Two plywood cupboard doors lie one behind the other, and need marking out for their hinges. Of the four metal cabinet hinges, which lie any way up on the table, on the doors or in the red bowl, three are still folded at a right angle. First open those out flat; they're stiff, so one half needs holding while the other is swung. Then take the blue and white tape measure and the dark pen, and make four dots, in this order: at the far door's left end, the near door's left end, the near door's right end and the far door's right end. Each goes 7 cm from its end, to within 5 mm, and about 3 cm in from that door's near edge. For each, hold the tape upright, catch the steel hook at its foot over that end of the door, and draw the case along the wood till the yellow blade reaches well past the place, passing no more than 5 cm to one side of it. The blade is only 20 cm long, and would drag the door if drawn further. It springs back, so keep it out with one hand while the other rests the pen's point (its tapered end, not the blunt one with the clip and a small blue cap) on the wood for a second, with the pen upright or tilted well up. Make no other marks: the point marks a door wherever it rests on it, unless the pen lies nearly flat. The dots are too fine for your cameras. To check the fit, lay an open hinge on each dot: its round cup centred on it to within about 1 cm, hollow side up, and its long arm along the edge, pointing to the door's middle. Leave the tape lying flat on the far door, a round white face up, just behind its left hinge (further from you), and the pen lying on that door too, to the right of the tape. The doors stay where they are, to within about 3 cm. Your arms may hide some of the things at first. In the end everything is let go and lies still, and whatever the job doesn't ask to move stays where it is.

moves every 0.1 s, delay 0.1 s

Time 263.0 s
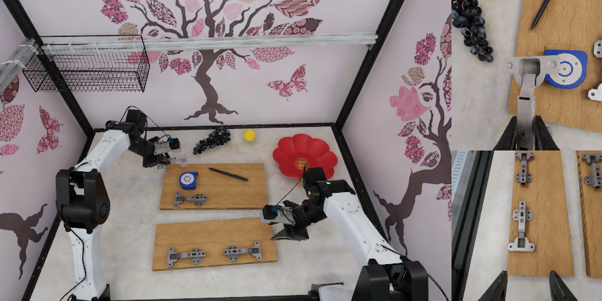C551 R529691327436576495492500600044 L445699398549585520509518402018

L522494486498497503490
L525495485497497503490
L530495483497498502490
L523494488499498502490
L526494486499498502490
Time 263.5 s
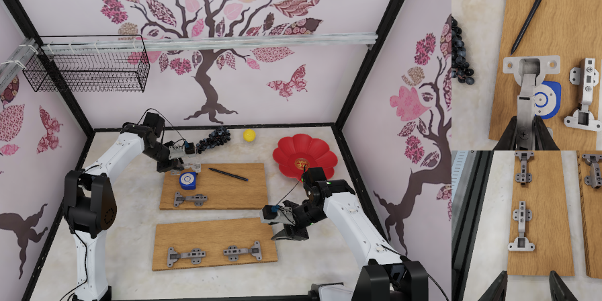C551 R529691327436576495492500600044 L458699392550586515507513401018

L527494486499498502490
L531494486499498502490
L523494490499498502490
L526496489
L527497489499498502490
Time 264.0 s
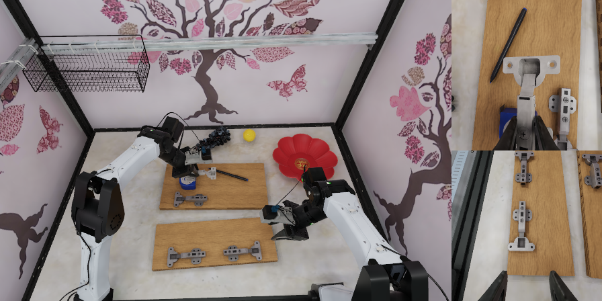C551 R529691327436576495492500600044 L472699385550586509503509400018

L530499489499498502490
L532502488499498502490
L536504488499498501490
L537507489499498501490
L526508496499497502490
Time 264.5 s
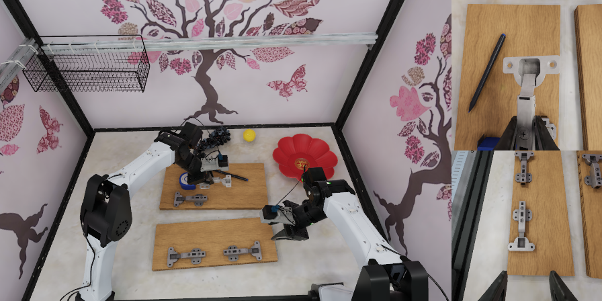C551 R529691327436576495492500600044 L486699377551586504500505400018

L526513497499497502490
L529518497499498502490
L531521496499498502490
L522517501500497502490
L519518502500497502490
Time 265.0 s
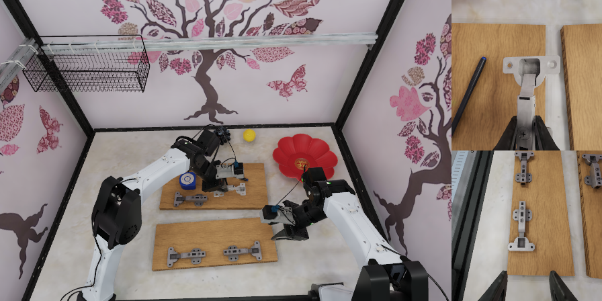C551 R529691327436576495492500600044 L497702371552585500498501400018

L515518505501497502490
L513520507501497502490
L512521507501497502490
L509520508502497502490
L507517507502498502490
